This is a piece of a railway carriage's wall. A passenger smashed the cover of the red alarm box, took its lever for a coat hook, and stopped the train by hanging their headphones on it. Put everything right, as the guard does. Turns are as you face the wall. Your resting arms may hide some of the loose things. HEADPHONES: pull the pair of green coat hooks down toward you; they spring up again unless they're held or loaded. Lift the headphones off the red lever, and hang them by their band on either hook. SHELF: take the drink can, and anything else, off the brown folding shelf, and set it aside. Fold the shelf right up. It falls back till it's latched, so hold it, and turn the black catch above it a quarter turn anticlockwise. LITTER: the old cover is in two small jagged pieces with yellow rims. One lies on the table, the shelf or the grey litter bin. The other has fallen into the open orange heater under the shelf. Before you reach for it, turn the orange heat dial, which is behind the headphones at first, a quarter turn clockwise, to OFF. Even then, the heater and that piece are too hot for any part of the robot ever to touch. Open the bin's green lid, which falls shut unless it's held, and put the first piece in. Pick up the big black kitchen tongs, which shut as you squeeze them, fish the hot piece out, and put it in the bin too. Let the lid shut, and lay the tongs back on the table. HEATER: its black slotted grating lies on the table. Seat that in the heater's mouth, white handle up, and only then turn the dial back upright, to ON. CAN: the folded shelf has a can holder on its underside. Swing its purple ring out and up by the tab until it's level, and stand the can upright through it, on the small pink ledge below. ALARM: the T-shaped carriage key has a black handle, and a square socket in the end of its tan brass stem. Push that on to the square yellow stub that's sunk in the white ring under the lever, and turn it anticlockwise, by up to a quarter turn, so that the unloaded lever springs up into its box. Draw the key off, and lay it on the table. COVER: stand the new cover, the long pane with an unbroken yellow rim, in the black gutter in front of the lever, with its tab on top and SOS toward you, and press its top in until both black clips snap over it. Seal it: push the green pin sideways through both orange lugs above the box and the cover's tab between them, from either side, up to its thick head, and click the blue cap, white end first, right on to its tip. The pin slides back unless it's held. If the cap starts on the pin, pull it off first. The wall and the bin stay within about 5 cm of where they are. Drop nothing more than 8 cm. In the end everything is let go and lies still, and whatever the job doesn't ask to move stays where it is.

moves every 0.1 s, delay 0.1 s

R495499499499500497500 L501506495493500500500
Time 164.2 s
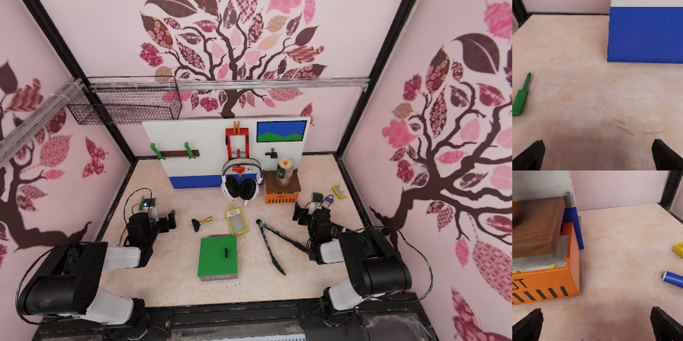C549 R556685367504533594600506493093 L400693362488543590599502512093

R491499499498500494500 L501512489485500500500
R478486500500499486495 L502498492484500499495
R467471503504497479495 L503478499487500499495
R458455508508496474495 L504461506491501499495
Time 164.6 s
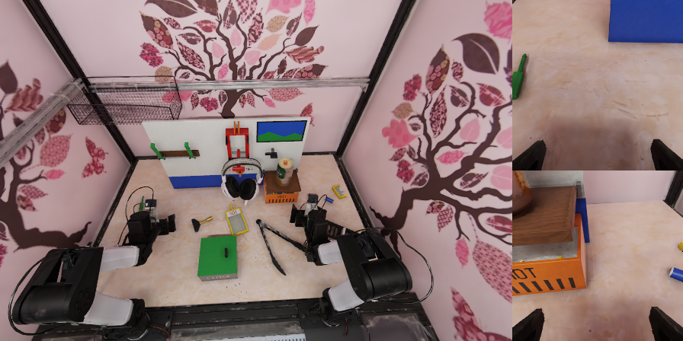C549 R550686366503535594600499497090 L400695360489554584599503512090

R458447511511497471495 L505458505491501499495
R459447510511499470495 L506456504490501499495
R460448509511500469495 L507454503489501499495
R460447508511500469495 L507448504490501499495
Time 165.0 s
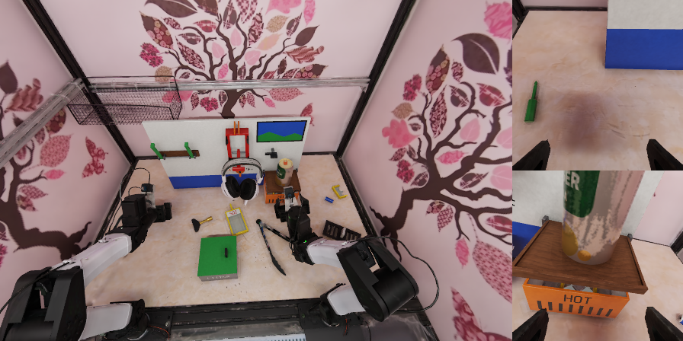C549 R532672368500523597596474506083 L401679365489557581599503511083

R459446508512500469495 L507444504490501499495
R458448507511499469495 L507442504491501499495
R457453507510499468495 L507441505491501499495
R457456507509499469495 L507448505491501498495
